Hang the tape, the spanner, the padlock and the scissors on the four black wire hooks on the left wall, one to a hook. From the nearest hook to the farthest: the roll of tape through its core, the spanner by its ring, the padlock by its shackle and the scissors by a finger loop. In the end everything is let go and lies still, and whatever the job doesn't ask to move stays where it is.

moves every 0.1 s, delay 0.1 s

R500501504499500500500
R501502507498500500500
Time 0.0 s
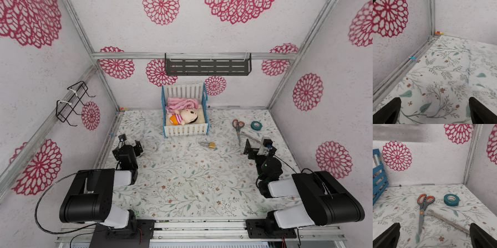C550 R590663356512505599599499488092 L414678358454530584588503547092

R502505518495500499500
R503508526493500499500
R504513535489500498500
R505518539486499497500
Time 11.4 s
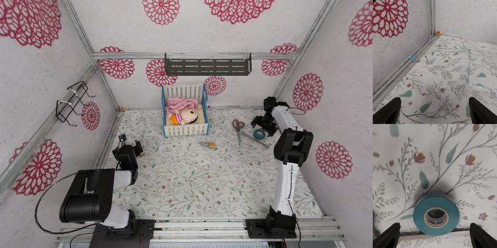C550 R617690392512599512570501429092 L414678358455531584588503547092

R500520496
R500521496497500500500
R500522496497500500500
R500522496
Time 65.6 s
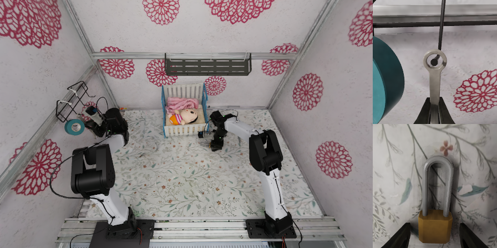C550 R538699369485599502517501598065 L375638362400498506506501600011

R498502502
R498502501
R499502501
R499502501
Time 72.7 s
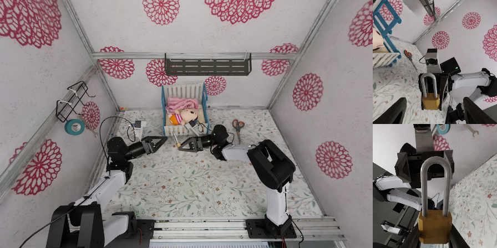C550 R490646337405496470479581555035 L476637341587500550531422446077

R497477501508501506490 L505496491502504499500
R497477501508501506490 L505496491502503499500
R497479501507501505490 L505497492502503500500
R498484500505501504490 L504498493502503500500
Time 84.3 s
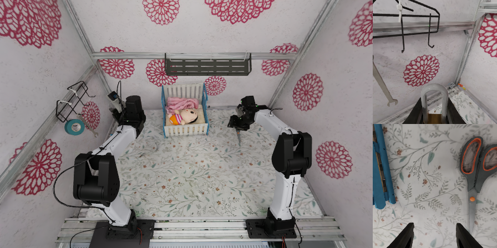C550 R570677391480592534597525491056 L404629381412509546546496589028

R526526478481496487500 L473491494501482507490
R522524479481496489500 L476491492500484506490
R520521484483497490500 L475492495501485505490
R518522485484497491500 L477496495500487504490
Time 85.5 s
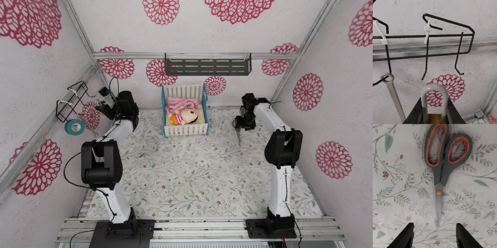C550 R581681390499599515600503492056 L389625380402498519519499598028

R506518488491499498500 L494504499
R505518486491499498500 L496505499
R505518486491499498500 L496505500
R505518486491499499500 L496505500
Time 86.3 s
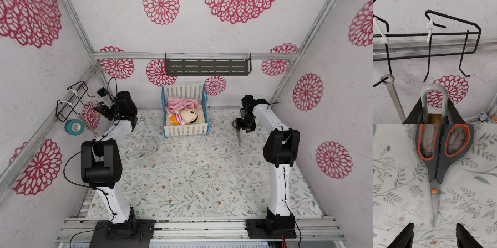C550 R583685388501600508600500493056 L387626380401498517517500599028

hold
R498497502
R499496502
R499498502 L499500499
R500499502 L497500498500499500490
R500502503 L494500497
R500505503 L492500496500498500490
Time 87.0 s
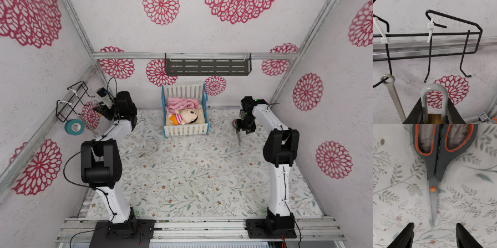C550 R583686387501600506600499493056 L387626379401498516516500599028

R499506503 L493500496
R499508504 L494500496500498500490
R499508505501501501500 L494500497
R500509504 L494500497
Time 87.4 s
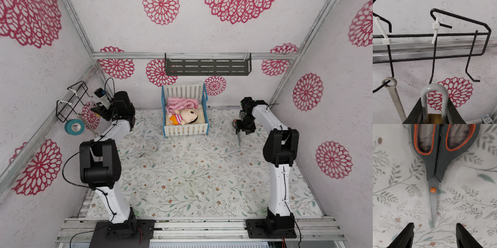C550 R583687387501600507600499493056 L384626378401498514514500599028

R499512504 L493500496500498500490
R499514504 L493500496
R499514504 L494500497
R499514504 L494500498500499500490
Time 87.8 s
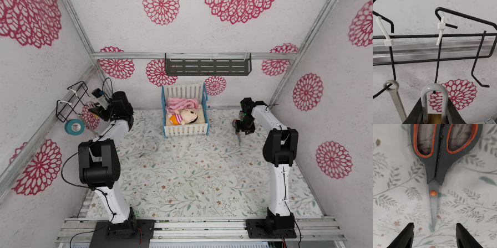C550 R583689387501600507600499493056 L382626377401498512512500599028

R499513504 L493501499
R499513504 L494502500
R499513503 L494503502
R499514503 L494504505
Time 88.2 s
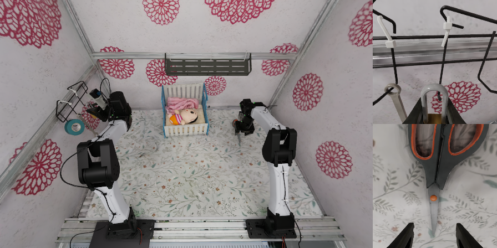C550 R583692388501600507600499493056 L380626376401498510510500599028

R499512503 L495505506
R499512503 L493505506
R499512503 L493504506
R499511502 L494503506
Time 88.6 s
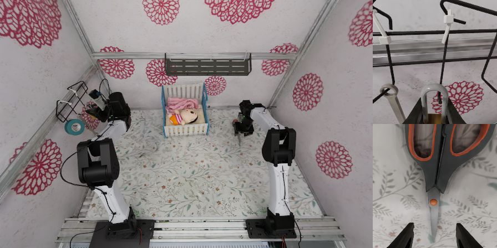C550 R583694388501600507600499493056 L378627376400498510510501600028

R499511503 L493504506
R499512502 L493505506
R499512502 L493505506
R499513502 L494505506
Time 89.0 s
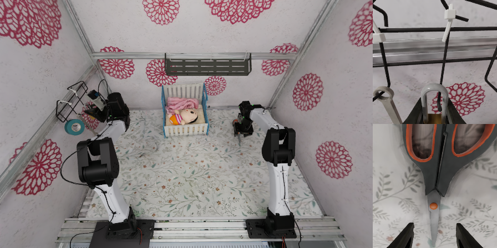C550 R583696388501600507600499493056 L376628377400498509509501600028

R499513502 L494504505
R499514502 L496503505
R499514502 L497502504
R499512503 L498502504
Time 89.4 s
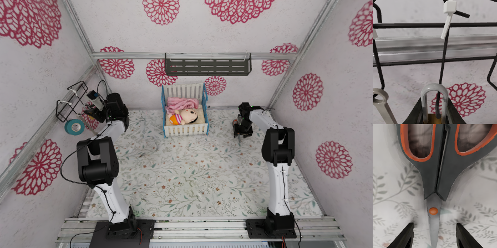C550 R583699388501600507600499493056 L375629378401498510510501600028

R499511503 L499502504
R499510503 L499502503
R499510503 L499501503
R499510503 L499501503
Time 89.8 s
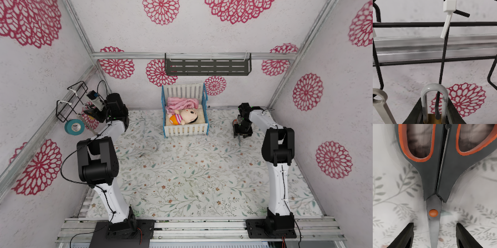C550 R583699388501600507600499493056 L374629378401498510510501600028

R499510503 L500501503
R499510503 L500500502
R499510503
R499510503 L501498501
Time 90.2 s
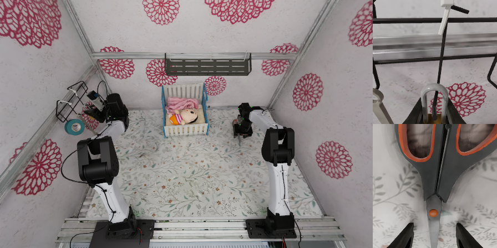C550 R583699388501600507600499493056 L374630378401498510510501599028

R499510503 L501498500
R499510503
R499510503
R499510503
R499510503501501500460 L501499500500499500517
R499510503501501500460 L501498500501499500517
R500510501500501500464 L500499500500499500516
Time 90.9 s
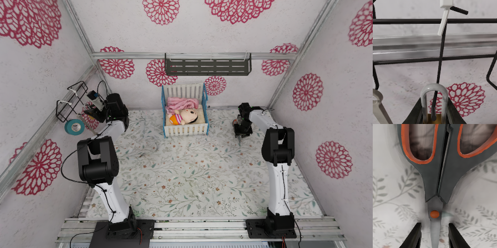C550 R583699389500600508600500493026 L374630378401498511511500599036

R501510499499501500484 L501502499
R501509498498501500488 L501505499
R501509498498501500488 L501505499
R500509498498501500488 L501505500
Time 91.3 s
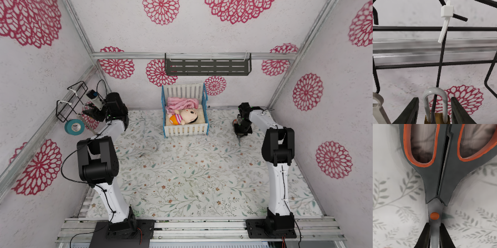C550 R583699389500600509600500493013 L374629379401498511511499599044

R501509498 L501505500
R501509498 L500505500
R500509498 L503505499
R501509498 L507504499
R501507498 L515504497499500500500
R500505498 L523504496499501499500
R501499498 L532504494500505498500
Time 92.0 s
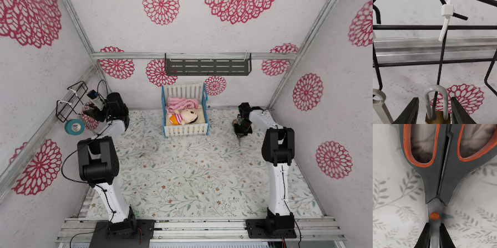C550 R583699389500600509600500493013 L376630378401498510510500599044

R500494498 L536499491502507497500
R498485498500501500490 L537493485505510495500
R496478498501502501490 L536487483508512493500
R492470497503502504490 L534489483509516491500
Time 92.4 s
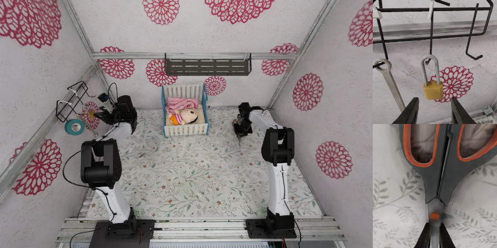C550 R583699389500600508600500493013 L387633377402501518518502598044

R488461496505504506490 L531495485509520489500
R481454495508505509490 L531501487507523487500
R473448496512506512490 L531503490507524486500
R464446499517506516490 L532502491507525485500
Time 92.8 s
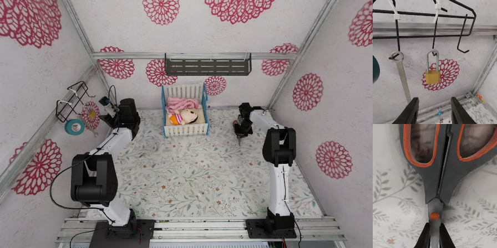C550 R582698387499600507600502491013 L396631373406508533533494594044

R457447504520506518490 L533503491507525485500
R453449507522505521490 L534504491506525484533
R452450510523505522490 L536504492506526484533
R451450509523505524490 L536504492506526484517
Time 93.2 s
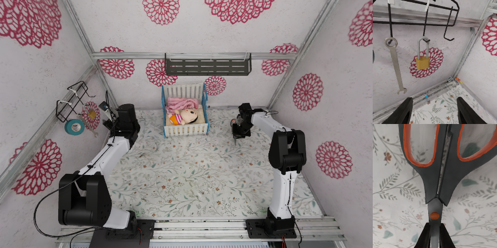C550 R572690381485598517598517486013 L405632369419518556554481582069

R451447510522505524490 L537504491505526483500
R450444510522503526490 L537503491505525483500
R449442509522502526490 L538503491504525483500
R450441506521501527490 L538504491504526483500
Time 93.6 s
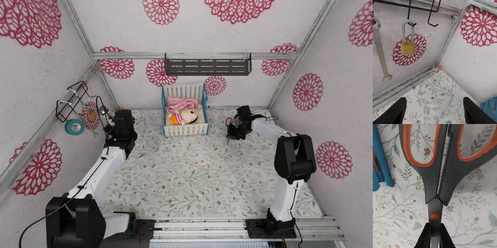C550 R560684378469591529592536485013 L414632366438526574567469567077

R449440504520500527490 L538505490503526483500
R449438503520498528490 L538504490503525482500
R449437501520497528490 L538503489503525482500
R450436498519495529490 L536503488503524482500
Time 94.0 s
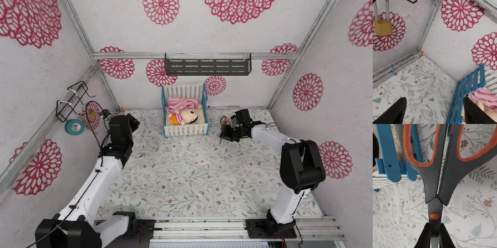C550 R550679376454581536584553487013 L424633364459531585575458552077

R450434497518494529490 L535503487502524482500
R450433495517493529490 L535502487502524482500
R451432493517491529490 L536500487502524482500
R452432489516490529490 L537501486501525482500
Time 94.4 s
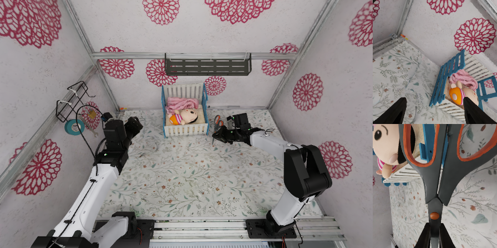C550 R537672371435565540568573493013 L434635360486535592575443533077

R453431487516488529490 L538500485501525482500
R454431484516487528490 L538499484501525482500
R455431482516486528490 L538498484501525482500
R457431479515484527490 L537497483501525482500
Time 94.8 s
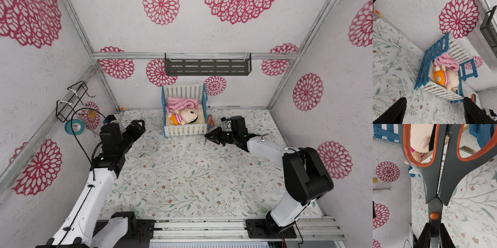C550 R526667367422550538554584500013 L442636357509537593571433520077

R460431477515483527490 L537496483501525482500
R462433475515481526490 L538494482501525482500
R463437472514480525490 L538491482502526482500
R465442469513479523490 L538490483502526482500
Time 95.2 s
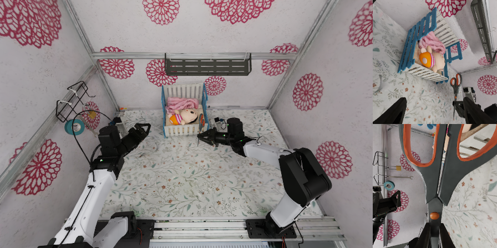C550 R514657360408529527532594510013 L453638353537536585560421507077

R467449468511478522490 L537491483502526482500
R470457466510477520490 L537493483501526482500
R472461465509476518490 L536493482500526482500
R475462463510476516490 L536491481500525482500
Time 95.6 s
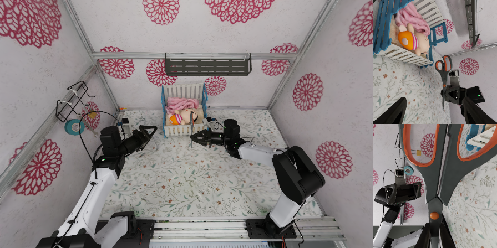C550 R504650353401512511513598516013 L462638349561530573546411498077

R479462465511477515490 L534490481501524484500
R484462472511482513490 L527490483502520487500
R487463476512484512490 L525489484502519489500
R489463479512486511490 L522490485503517490500
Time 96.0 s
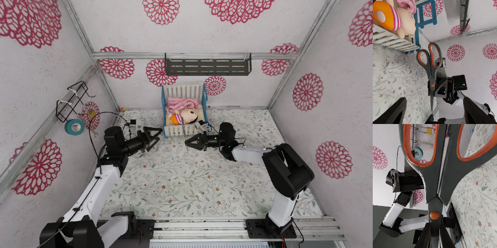C550 R498648345400503493502599517013 L470638346577522560532405494077

R490465481512487511490 L521491485502516491500
R492469484511489509490 L517493487502513493500
R493471485510490508490 L515492488503511494500
R494472486510491508490 L513493488503510494500
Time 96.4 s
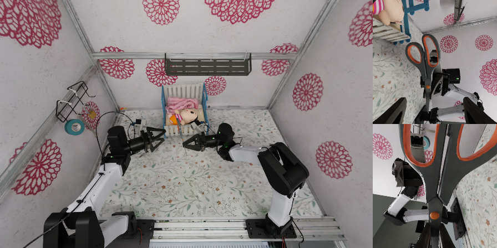C550 R495646341401498483495598519013 L474637344585517551524403492077

R493473486510491508490 L513495488502511494500
R494475487510492507490 L511496489502510495500
R494475488510493507490 L511495490502509496500
R495475489510494507490 L510495489502508496500
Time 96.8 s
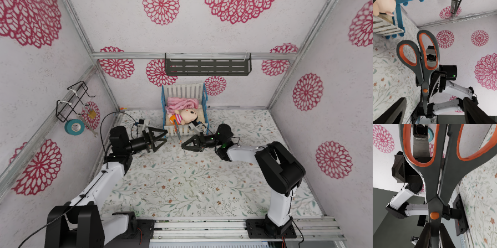C550 R494645339403496477492598519013 L477637343588514545519402492077

R496476492509495507490 L508495490503507497500
R497477493509496506490 L506496491503505498500
R497478494509497506490 L504497492503504499500
R498477495509497506490 L504497492502504499500
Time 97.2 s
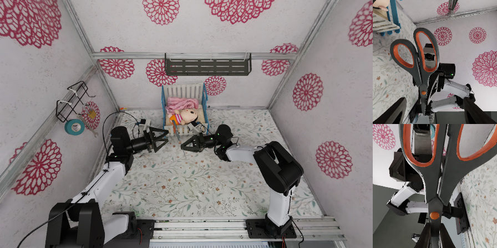C550 R493644337403495474490598519013 L478637342590511542516402491077

R498477495509497506490 L504498492502504499500
R498481496508498505490 L503498492502504499500
R499488496505499503490 L503498494502503499500
R500493497 L502497496
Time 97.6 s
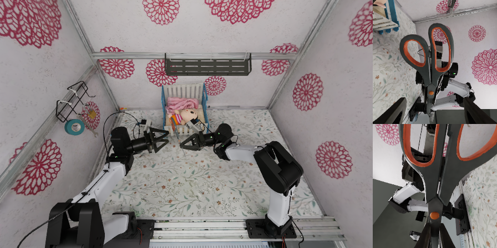C550 R492640337404493472486596525013 L479637341591511540516402491077

R501495499 L501497497
R501495499 L500498499
R501496500 L500498499
R501496500
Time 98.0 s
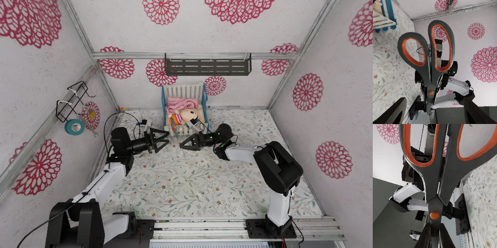C550 R492640336404493471485596526013 L479636341592510539515402489077

R501496500
R501496500
R501496500
R501498500
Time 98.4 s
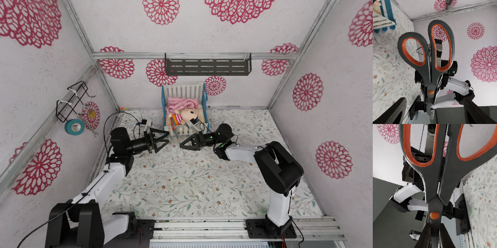C550 R492639336404493471485595526013 L479636340592509539515402489077

hold
hold
R500502501
R500502501
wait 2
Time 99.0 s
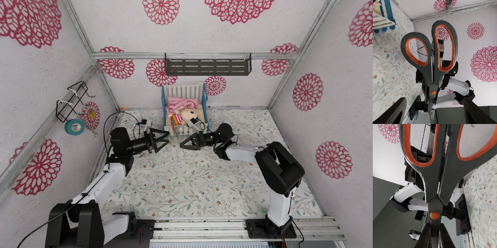C550 R492638336405492471484595527013 L479636340592509539515402488077

L501501501
L502501501
L505502502500499499500
L506502503
L505502503
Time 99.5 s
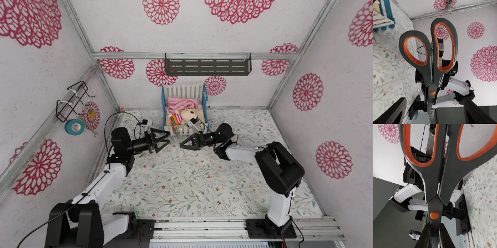C550 R492638336404493471485595527013 L480636340592509538515402489077

L505502505501499498500
L505503505
L505504505
L506505506500498498500
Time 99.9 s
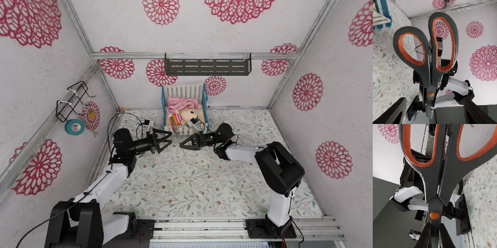C550 R492638336404493471485595527013 L482636340592508538513402488077

L506505507501498498500
L505506507500498498500
L505504507500498498500
L506503507501498498500
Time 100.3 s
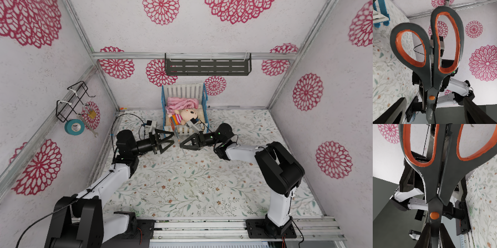C550 R492638336404493471485595527013 L485637340592506538511401488077

L505503506
L506505507
L506504508
L505504508
